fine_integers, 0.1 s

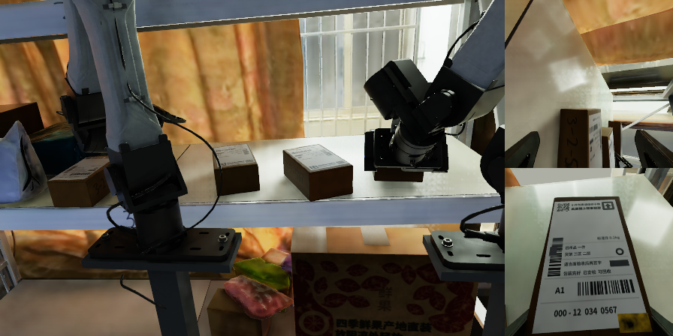R 251 -132 49, 83 -3 -56, -5 -100 -2, 83. L 292 313 89, 80 -52 -30, 12 -36 93, 91. Camera -416 8 296, 92 18 -35, 17 -98 -8
25140,-13218,4882,27667,-884,14733,8308,29240,31317,8937,18274,7329,8326,9114

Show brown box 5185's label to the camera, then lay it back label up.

24461,-14200,3422,27677,-820,14175,7874,29242,31329,8918,18278,7323,8331,9220
